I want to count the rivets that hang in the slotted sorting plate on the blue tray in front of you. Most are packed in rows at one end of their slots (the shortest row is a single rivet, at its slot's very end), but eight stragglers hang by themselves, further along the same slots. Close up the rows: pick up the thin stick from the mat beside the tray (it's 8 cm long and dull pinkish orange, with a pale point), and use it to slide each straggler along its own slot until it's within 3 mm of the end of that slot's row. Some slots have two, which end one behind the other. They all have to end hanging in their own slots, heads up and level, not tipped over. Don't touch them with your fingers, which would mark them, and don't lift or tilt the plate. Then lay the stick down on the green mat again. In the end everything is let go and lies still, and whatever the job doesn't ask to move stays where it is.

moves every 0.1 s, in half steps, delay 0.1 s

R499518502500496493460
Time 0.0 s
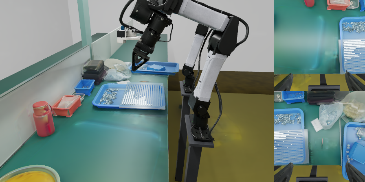C525 R518558573450586508514499599092 L497563437455589508513497599092

R497536505498490485460
R495564509496484476467
R493582512497480470484
R495572509497482475493
R492570509497482477500
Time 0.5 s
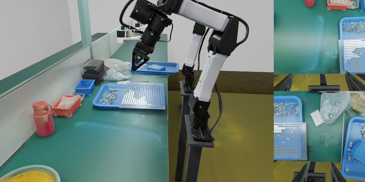C525 R517570574464593502507500600038 L497563437455589508513497599092

R490572513500482481500
R491582515499480478500
R496560511500486484500
R497560512500486484500
R495564516503484483500
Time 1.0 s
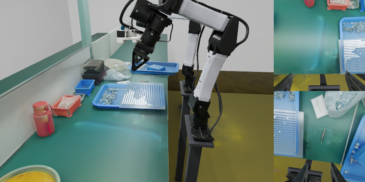C525 R516583575476597497497502600038 L497563437455589508513497599092

R494584517503482476500
R498564515502486480500
R499562513505486480500
R496566514507484481500
R498580515506484478500
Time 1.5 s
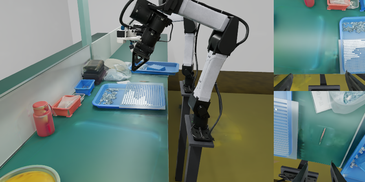C525 R515597578489599496490503599038 L497563437455589508513497599092

R501566510505486480500
R500552507505484480500
R497542505506482483500
R495544504506482483500
R495538504507484485500
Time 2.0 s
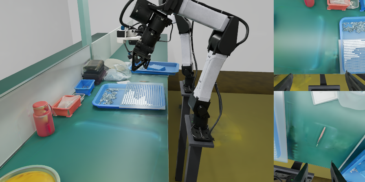C525 R515608579502600496484504599038 L497563437455589508513497599092

R497530505507488488500
R497526505506488490500
R498524503506490490500
R498524503504488489500
R498522503504490489500
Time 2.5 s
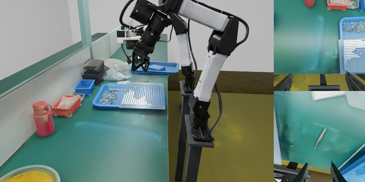C525 R515613579510599499478504598038 L497563437455589508513497599092

R498522503504490489500
R495514504504490493500
R493506503504492498500
R492502502504494500500
R492500502503494499500
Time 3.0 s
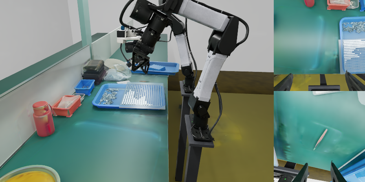C525 R516616579515599500476504597038 L497563437455589508513497599092

R492502502503494499500
R492502502503496499500
R493500503
R493498503
R493496503
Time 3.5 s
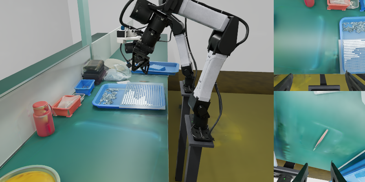C525 R516617579516599500474504597038 L497563437455589508513497599092

R493496503
R495498501
hold
hold
hold
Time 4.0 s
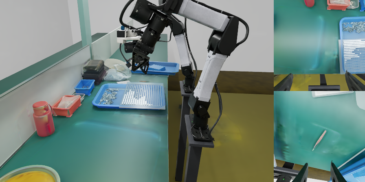C525 R515617580515599501474503596038 L497563437455589508513497599092

hold
R501506498
R499512497
R499524497500498500500
R505536496
R511546493
R518554490498498492500
R520540491498498492500
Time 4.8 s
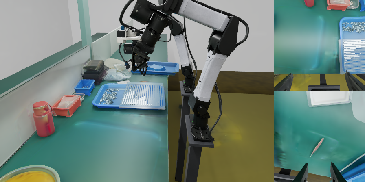C525 R512622580512599503473501596038 L497563437455589508513497599092

R521538492498498492500
R518536494
R520538494497500493500
R522530495498500492500
R520526494497500493500
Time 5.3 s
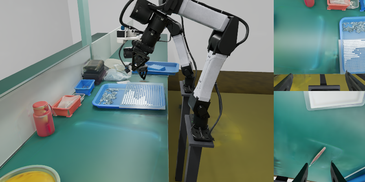C525 R512627579513599502472501596038 L497563437455589508513497599092

R518526494
R520528494499500495500
R520526494497500493500
R520524494497500493500
R519526495499500495500
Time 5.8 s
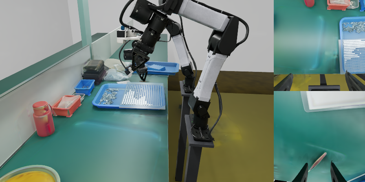C525 R512630580513599503472501596038 L497563437455589508513497599092

R520522494497500493500
R523518493498500492500
R520514494497500493500
R520512494499500495500
R520512494499500495500
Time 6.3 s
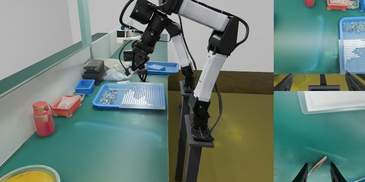C525 R512631579513599503472501596038 L497563437455589508513497599092

R520510494499500495500
R518508494
R518508494
R518508494496502495500
R516508496496502495500
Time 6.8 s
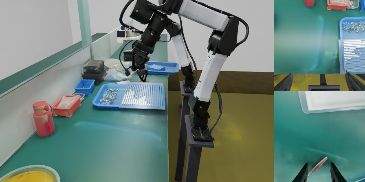C525 R512632579513599503472501596038 L497563437455589508513497599092

R515508495
R514508497
R514508497
R514508497
R514508497
R514508497
R514508497
R514508497
R514508497
R516502496
R519496495
R516498496
R514500497
R511502497
R512504496
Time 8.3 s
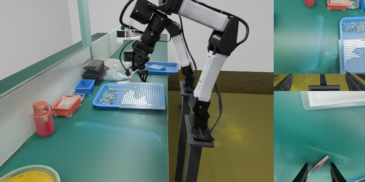C525 R513632579513599503471501596038 L497563437455589508513497599092

R512502496
R511504497
R511504497
R511504497
R509504496
R507502497
R505504496
R505502496
R505504496
R505504496
R505502496
R505502496
R505504496
R505504496
R505502496
R505502496498500499462
R505504496498500499462
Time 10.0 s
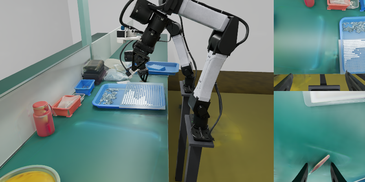C525 R514632579514599504471500596013 L497563437455589508513497599092

R503502495497500498488
R501502494
R501502494
R501502494
R500502496
R500502496
R500502493
R500502493
R500502496
R500502496
R499502495
R499502495
R499502495
R499502495
R498502496
R498502496
R498502496
R498496496
R499488495
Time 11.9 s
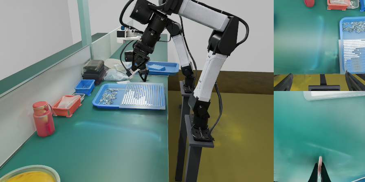C525 R515632579516599503471502596004 L497563437455589508513497599092

R493474496497508510497
R487460499499514518497
R483442497496524530497
R479424497497534540497
R474416493498540546497
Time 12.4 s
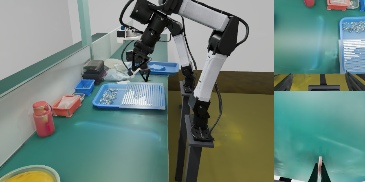C525 R518629576514599496477507597004 L497563437455589508513497599092

R472418488497544547497
R473424483497544547497
R475426480498546546497
R476426478498546546497
R476426474498546546497
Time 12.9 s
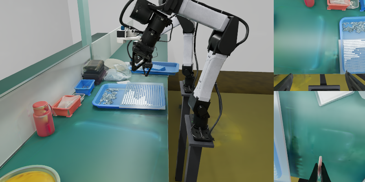C525 R517619571488599493499507600004 L497563437455589508513497599092

R477430468498544546497
R478430463500542547497
R481434463501544545497
R482434464501544545497
R482438468502548543497
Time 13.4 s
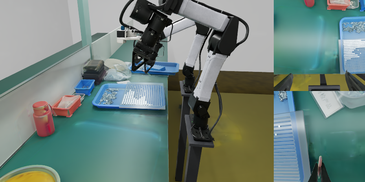C525 R515610562462592496519512597004 L497563437455589508513497599092

R484440472504550544497
R485442475506550544497
R487442478508552545497
R486444480509554547497
R487444483511556548497
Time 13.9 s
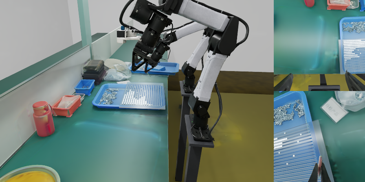C525 R514605549441580507535518592004 L497563437455589508513497599092

R487446487511558551497
R486444489512560554497
R486444489511560556497
R484446488513560557497
R484452488513558559497
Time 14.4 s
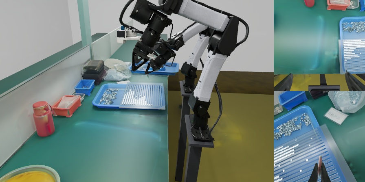C525 R514604538430566526549519585004 L497563437455589508513497599092

R483450485514556562497
R483452482509550562497
R479452476506542560497
R473450475496532556497
R473454475492522549497
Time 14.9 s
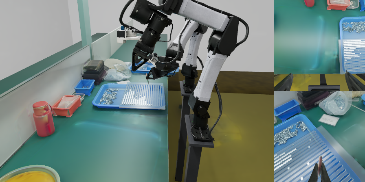C525 R515610533428549549563516576004 L497563437455589508513497599092

R476458478490516540497
R475454480491510534497
R475456480492508533497
R475458480492506528497
R476464481493504526497
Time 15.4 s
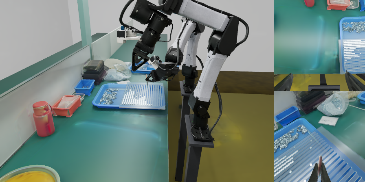C525 R514612532427545552565521573004 L497563437455589508513497599092

R478464482493504526497
R480468486497504524497
R484474488498504522497
R483470490498504522497
R485466493499504521497
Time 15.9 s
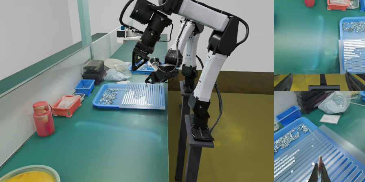C525 R513614530427544551565524572004 L497563437455589508513497599092

R487464494499504521497
R487464494499504521497
R485464493499504521497
R487464494499504521497
R487464494498504520497
R486466496499504518497
